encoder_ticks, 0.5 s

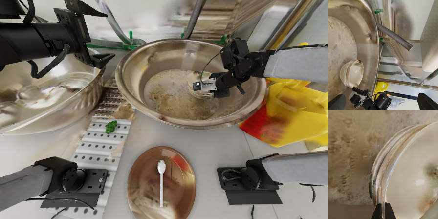R joints 13 84 58 -33 5 -83, 356 -235 114, 51 5 -86, 85 7 52, 5. L joints -15 59 58 -11 21 -86, 333 163 348, 79 -58 -21, 17 -13 98, 92. Camera -17 -2 462, 60 -1 -80, -1 -100 1
2198,3000,2708,1674,2100,1104,5,1883,2719,2708,1924,2292,1071,92

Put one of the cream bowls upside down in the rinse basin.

2209,2993,2872,1533,2071,1154,0,1883,2719,2708,1924,2292,1071,92
